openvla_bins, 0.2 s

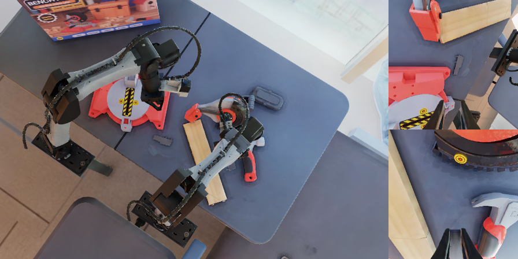R 114 73 1319, 0 14 99, 98 -18 2, 16. L -112 -78 1250, 15 60 78, -2 79 -61, 22. Camera 1355, 0 -20 -98

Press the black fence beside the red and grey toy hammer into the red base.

111 121 121 143 133 108 5 128 129 129 126 126 128 61
